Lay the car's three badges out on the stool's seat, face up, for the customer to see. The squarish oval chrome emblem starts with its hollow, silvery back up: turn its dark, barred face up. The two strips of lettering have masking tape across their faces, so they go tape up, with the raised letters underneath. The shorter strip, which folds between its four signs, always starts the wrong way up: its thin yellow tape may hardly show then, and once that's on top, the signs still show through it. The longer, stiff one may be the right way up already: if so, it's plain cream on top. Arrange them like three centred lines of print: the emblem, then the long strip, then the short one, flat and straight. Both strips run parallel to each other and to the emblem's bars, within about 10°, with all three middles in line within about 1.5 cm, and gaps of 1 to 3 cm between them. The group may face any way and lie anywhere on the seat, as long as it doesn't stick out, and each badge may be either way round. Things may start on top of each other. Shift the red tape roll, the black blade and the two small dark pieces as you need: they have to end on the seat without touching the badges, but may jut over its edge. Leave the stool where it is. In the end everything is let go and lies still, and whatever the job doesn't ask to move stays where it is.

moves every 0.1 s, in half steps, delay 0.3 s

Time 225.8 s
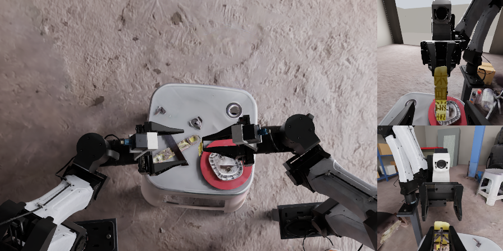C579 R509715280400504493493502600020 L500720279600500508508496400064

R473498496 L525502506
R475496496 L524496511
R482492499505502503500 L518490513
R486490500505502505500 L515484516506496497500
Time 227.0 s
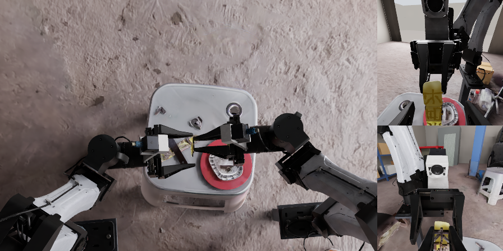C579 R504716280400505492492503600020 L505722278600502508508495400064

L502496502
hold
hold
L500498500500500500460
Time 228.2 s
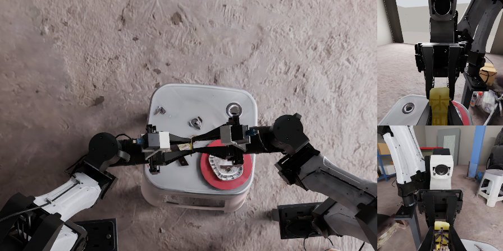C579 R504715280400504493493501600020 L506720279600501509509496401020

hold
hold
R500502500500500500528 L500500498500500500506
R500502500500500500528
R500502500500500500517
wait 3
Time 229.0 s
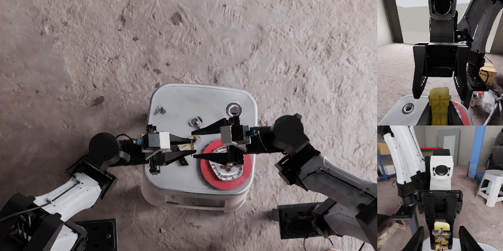C579 R504715280400503493493501600047 L506720279600501509509496400020

R521502503 L482502499
R541502504 L463502498
R569500516492514487500 L464510505483488505500
R587496523486524476500 L474520516463476508500
R593502528476536461500 L494532525445466512500
R594522532464542451500 L503546536432456517500
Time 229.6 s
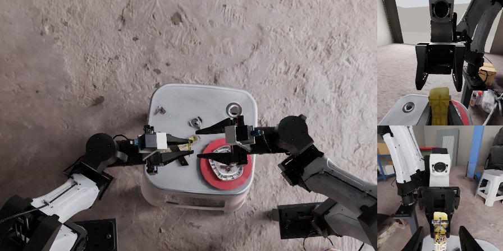C579 R509715282400504497497501600047 L502720279599501511511495401020

R593538540453550443500 L507556543424450520500
R600550543446554439500 L508554553422444520500
R605554539444558438500 L507548562424440520500
R610550532446558439500 L505546562426440517500
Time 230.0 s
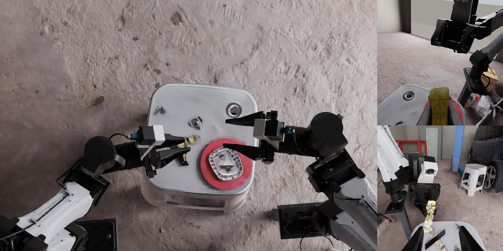C579 R523707287403517518519502598047 L503723281597511523525472407020

R611544527450558441500 L501548559426438519500
R613536525453558443500 L498550555426438519500
R615534527455560442500 L498554553426440519500
R617528527455560444500 L496560551424440522500
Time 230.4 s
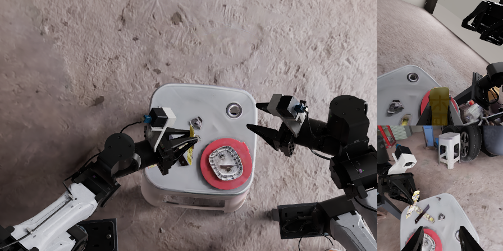C579 R538709295421546540550511586047 L506728288587530540550448431020

R611526523460556448500 L495562547424440522500
R604520518464552453500 L496558541424442522500
R582514508472542464500 L493558535424442522500
R565508504478534473500 L491560532424442522500
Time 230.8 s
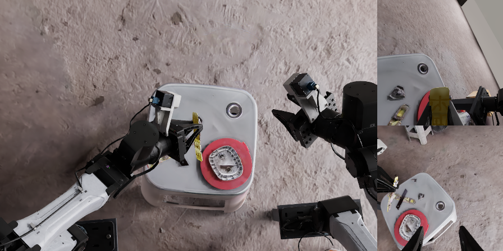C579 R553710302450571548574507567047 L509733296572551546568435467020

R544506497483524484500 L490562528424442522500
R528502496489516492500 L489562524425442524500
R517500495491512497500 L489560522425444524500
R512496496494508499500 L487560520425444524500
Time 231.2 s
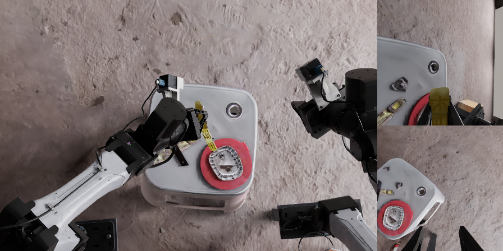C579 R563712304471583547585500553047 L512739304555574540576437512020

R508494499494508501500 L484560517423444524500
R506494499496506501500 L482560513421444524500
R504494499496506501500 L481558507419444525500
L482558501419444525500
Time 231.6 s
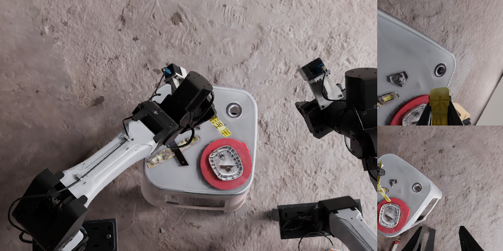C579 R564712303473584546586499552047 L515743310542587527574450545020

L479554493423450524500
L476550488427454523500
L472542478439464522500
L472534474448470520500
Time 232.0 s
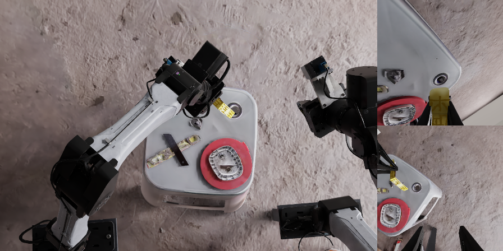C579 R564711303474585546587500549047 L517749317532594507562473574020

L471526468460480516500
L473522472472486514500
L474522476477492512500
L477520481483494511500
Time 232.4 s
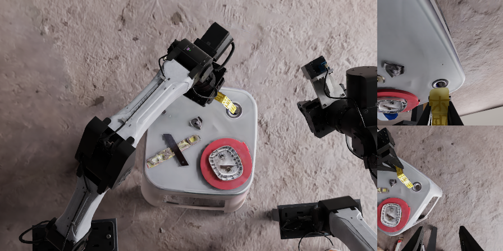C579 R564712303474585545587500549047 L517752318528596493551492585020

L480520487485494508500
L480522489487494508500
L482520491489494508500
L489514494493496505500
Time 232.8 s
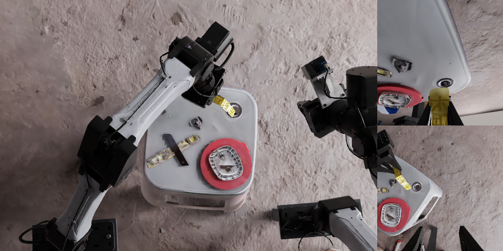C579 R564711303474585545587500549047 L516752315526596489550496586020

L495506495
L497502496
hold
hold
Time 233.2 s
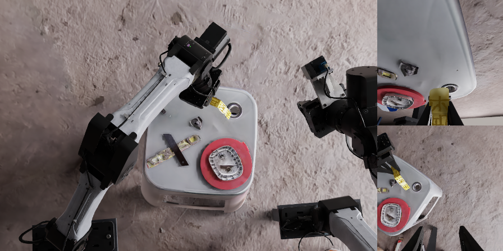C579 R564711303474585545587500549047 L514755314523596485548502588020

hold
L505512507501502494500
L510524515500502488500
L494538525506500497500
L473550535509500507500
L460548530513502518500
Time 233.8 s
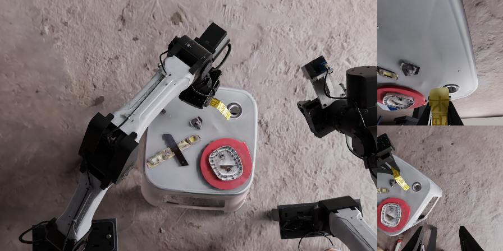C579 R564711303474585545587500549047 L514756315525595484547502588020

L453542525514504526500
L458530519517506532500
L466524513517506534500
L469522511518506538500
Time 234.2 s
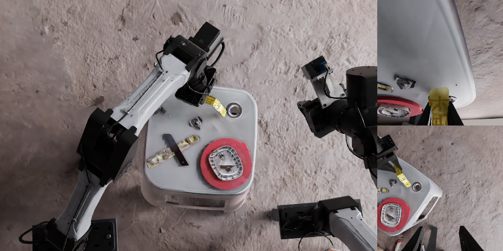C579 R564711303474585545587500549047 L510761318521597487545502589020

L475518508518504538500
L481510505520504537500
L483504505520502537500
L483504509522502537500
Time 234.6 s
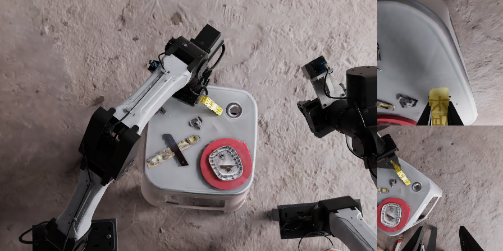C579 R564711303474585546587500549047 L505765320504600494547503588020

L484506513522500535500
L494514513517500522500
L504518516513500508500
L502516512509500505500
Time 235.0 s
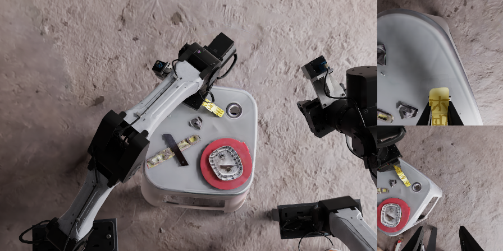C579 R564711303474585546587500549047 L504765320491600502547503588020

L497516507505500505500
L492516503503500506500
L492514501503502506500
L492512501503502506500
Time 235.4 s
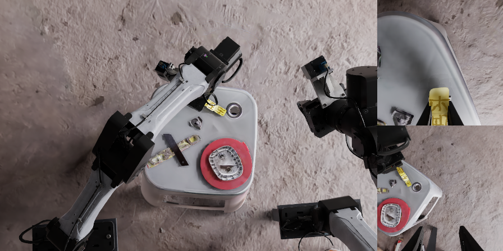C579 R564711303474585546587500549047 L505766321489599505547501588020

L494510503503502506500
L497506505503502506500
L497506505503502506500
L497506505503502506500
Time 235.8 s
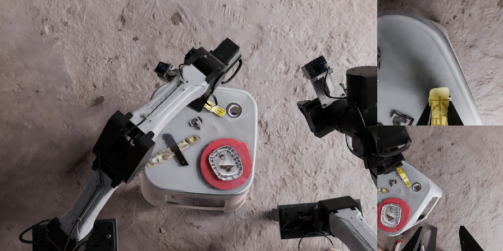C579 R564711303474585546587500549047 L504767320489599504547502588020

L499502504
L501498504
L502496502
L504496501
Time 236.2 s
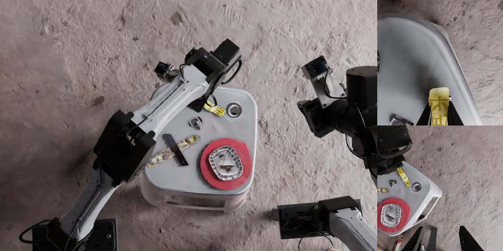C579 R564711303474585546587500549047 L503769321486599504547503588020

L504496499
L504496499
hold
L497502496
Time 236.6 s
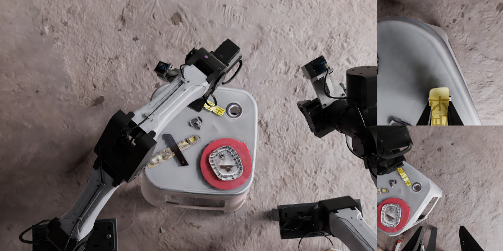C579 R564711303474585546587500549047 L504768322486599506547501588020

L497502496
L497502496
L497502496500500500514
L498502498500500500507
hold
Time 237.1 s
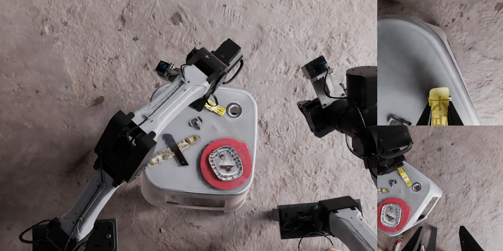C579 R564711303474585546587500549047 L504768321486599506547501588020

hold
hold
hold
L502482502502500498504
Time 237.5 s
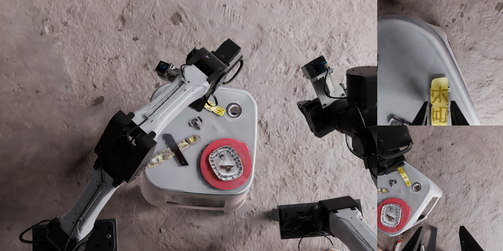C579 R564711303474585546587500549047 L504768321486599506547502588029

L503466504
R476520500493500497500 L500442502502502498507
R449542500487500494500 L496418501504502497505
R413574499478502489500 L460402488510526500500
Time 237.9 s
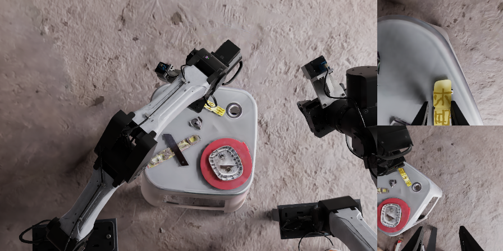C579 R564711303474585546587500549047 L503768321485599505547503588031

R394598498469510484500 L421392472517548504500
R391614499465516481500 L394380466525564504500
R393618500464522479500 L398374483536574498500
R393608504469524481505 L403386499540578496500
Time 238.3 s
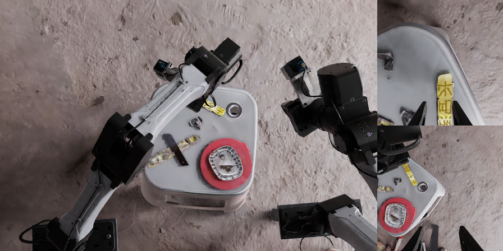C579 R548721303477591533584501555047 L495760314482598506558506581034

R388594507473522482506 L403400499538582500500
R384592506475520484500 L404406496537584502500
R385596501473518482500 L404404494537584504500
R400590495473518482500 L403402491537584506500
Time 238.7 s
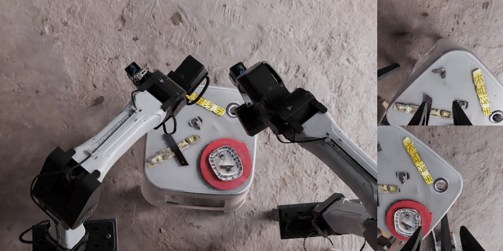C579 R531738303488598517586501551052 L479745307487597521580498559034

R413582489473516482500 L403402487537586506500
R445560482476512486500 L406404482535588507500
R466546477478510485500 L409408475533590507500
R496528472482508487500 L426416477529588508500
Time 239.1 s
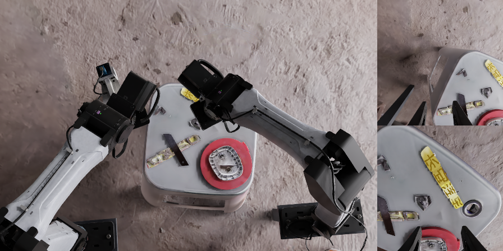C579 R510753306496600507588501547052 L460732302496592538596494526034

R508516472484506488500 L439428473526584508500
R518512471486504490500 L464448477517572507500
R516510473489502492500 L483458480515562506500
R516512475489500492500 L505464491514546500500
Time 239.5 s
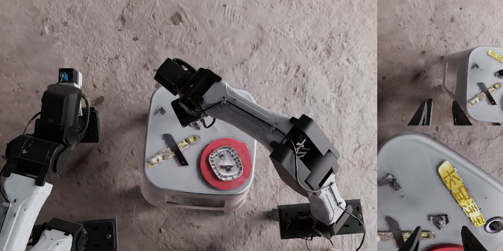C579 R504757307498600502590501543052 L442719298507586550600496493034

R516512475491500491500 L516462502516532498500
R515512478491500491500 L517460507517520495500
R511512482493500493500 L514460512517512495500
R508510487495500495500 L512460512517508495500
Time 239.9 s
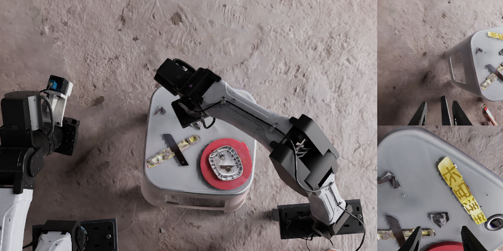C579 R505757306499600500590501543052 L438719294515587546596498471034

R507508493 L510460515517506493500
R504504497 L508466513515504494500
R504504497 L506478511510502497500
L503490510506502499500
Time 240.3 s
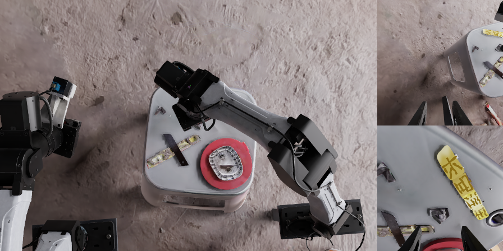C579 R505758304501600498590500543052 L439717294518586548595498468034

L501494508
L501498506
L501500504
R498498502
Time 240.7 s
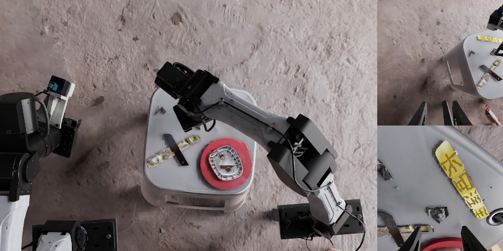C579 R506758303502600497590499543052 L440714295520584551594498467034

R498498502
hold
R498498502
hold
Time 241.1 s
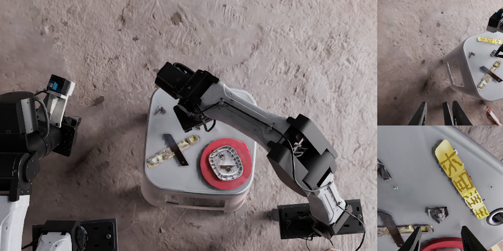C579 R506758303502600497590499543052 L440714296520583552594498466034

R496508501500496502500
R494518499500494502500
R493528497500492500500
R493536497500490500500
R494538499500490500500
R496536501500492500500
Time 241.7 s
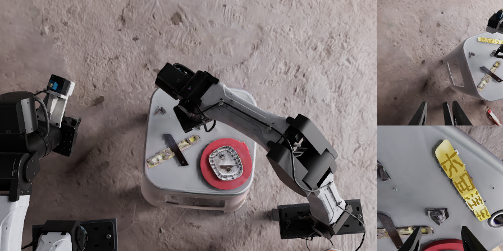C579 R506760303502600497590499543052 L440714296520583552594499466034

R496526503
R496520503
R496512503
R496508503
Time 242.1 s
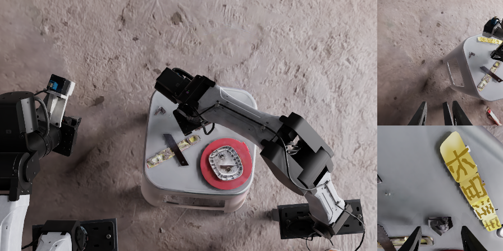C579 R506765302502600497589499545052 L440714296520583552594498466034

R498508502
R498506500
R500506500
R500504500
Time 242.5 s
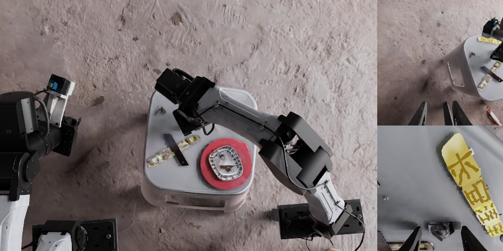C579 R505766303502600498589500545052 L440714296519583552594499467034

hold
hold
R500502500500500500495
R500502500500500500495
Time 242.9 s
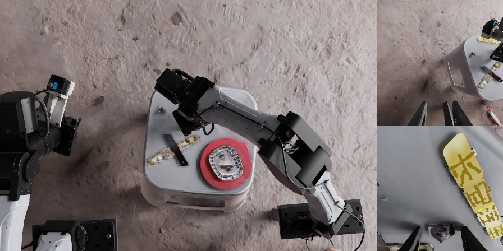C579 R505766303502600497589500547052 L440714296519583552594499467034

R500502500500500500492
R502502500500500498492
R502502502500500498492
R506502501500502498492
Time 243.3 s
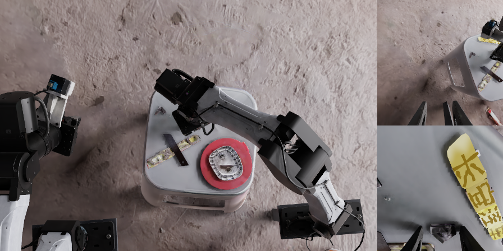C579 R505766302501600497588501547046 L440714296519583552594499467034

R507502503500502498492
R509502503499502496492
R509500503501502496492
R509500503501502496492
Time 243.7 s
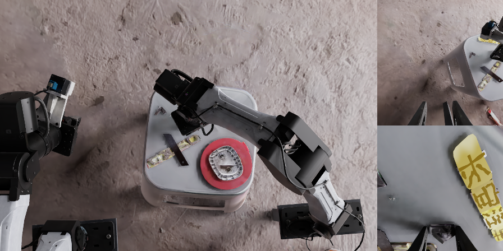C579 R504766302500600497588502548034 L440714296519583552594499467034

R508500501501502496495
R509500503501502496495
R506486501501500496506
R506472501
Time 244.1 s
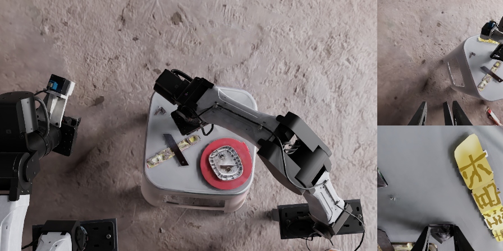C579 R504766302500600496588502548032 L440714296519583552594499467034

R525462520500502498500
R537454541
R555458566501506508500
R565462583504506512500
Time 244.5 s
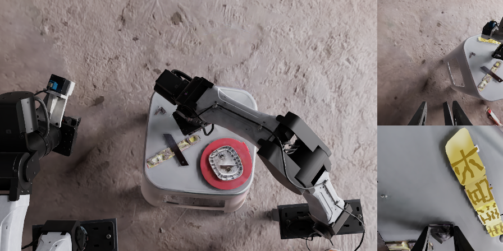C579 R507766302505600496588497548032 L440714296519583552594499467034

R566466587506504513500
R561470584506500515500
R531484556506496515500
R503496534506492515500
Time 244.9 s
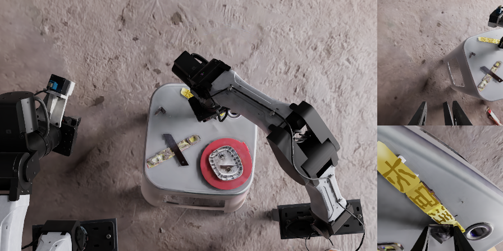C579 R522765314508599493591496541032 L440714296519583552594499467034

R482500517508492515500
R475504508506492513500
R475500506504494514500
R475496508504496514500
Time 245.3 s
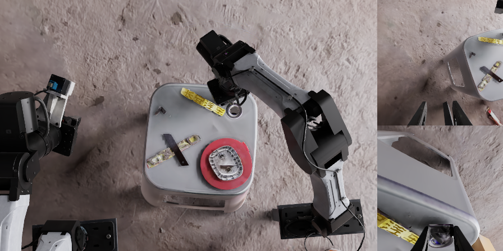C579 R527766320507600494591496540032 L440714296519583552594499467034

R475494506504496514500
R475494506504496514500
R475494506504496512500
R475494506504496514500
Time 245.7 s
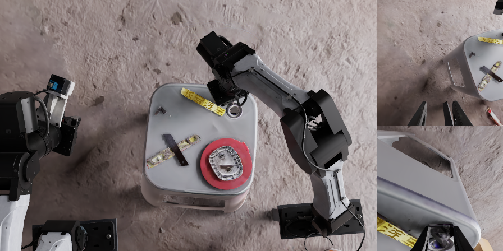C579 R528766320507600495591496541032 L440714296519583552594499467034

R477494506504498512500
R478494503503498510500
R480494503503498510500
R480494503503498510500
R480494503503498510500
R482494503503500508500
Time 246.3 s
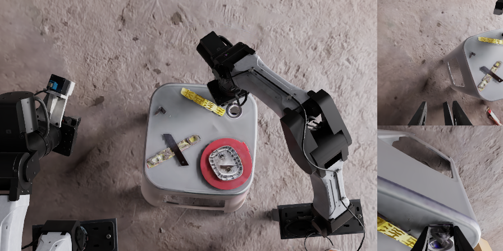C579 R527766320506600495591497542032 L440714296519583552594499467034

R488494502
R498494500
R512494498
R518494497497504494500
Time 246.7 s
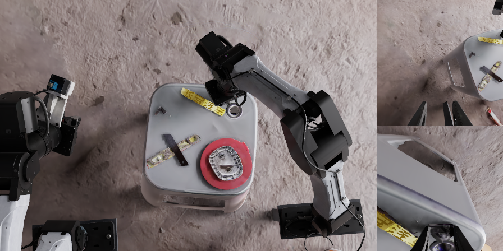C579 R523767320500600497590501544032 L440714296519583552594499467034

R518494497497502494500
R516494498
R514494498
R512494498
R508494501
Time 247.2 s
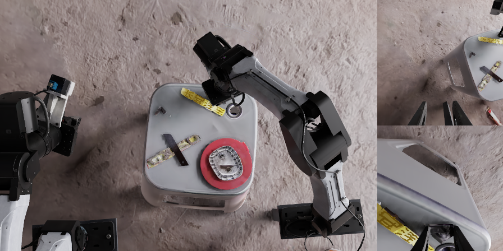C579 R523767320500600497590501544032 L440714296519583552594499467034

R505496503
R503494506
R501496508
R501496508
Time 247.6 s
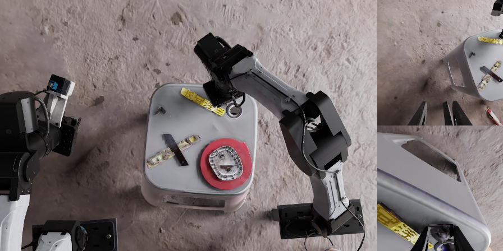C579 R524767319501600495590501544032 L440714296519583552594499467034

R499496506
R499496506
R497496505
R497496505
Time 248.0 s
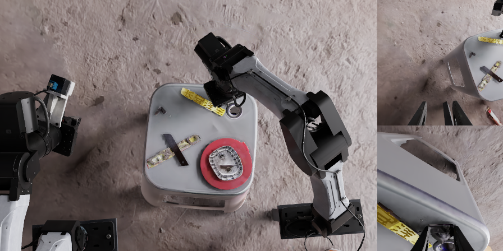C579 R524766319502600495590501543032 L440714296519583552594499467034

R496498503
hold
hold
hold
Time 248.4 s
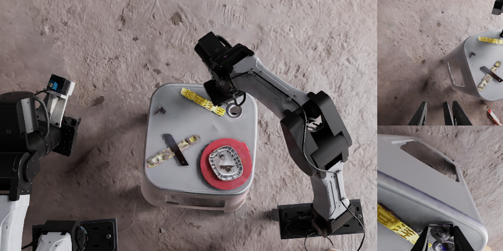C579 R524766320501600496590500543032 L440714296519583552594499467034

R500500500500500500514
R500500500500500500511
R500500500500500500507
hold
hold
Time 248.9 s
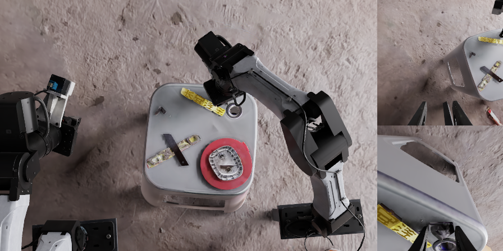C579 R524766320501600496590500543044 L440714296519583552594499467034

hold
R500488500
R500474500
R497452496500500500508
R497438490500500500508
R469454446
R445478405497496496495
